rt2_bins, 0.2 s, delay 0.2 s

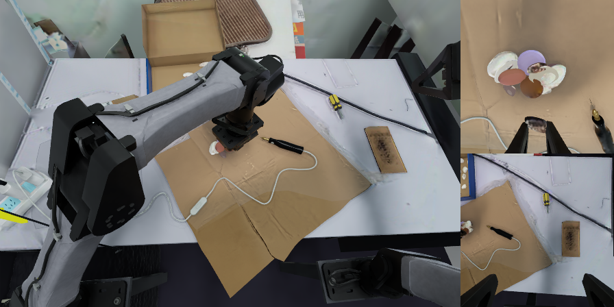R 276 -351 316, 47 2 -88, 1 -100 -2, 92. L 325 -47 60, 2 -4 -100, 58 -81 5, 20. Camera 61 7 564, 42 -6 -90, -7 -100 3

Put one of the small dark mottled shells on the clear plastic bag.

0 128 128 128 128 128 128 0 128 128 127 127 127 128 208
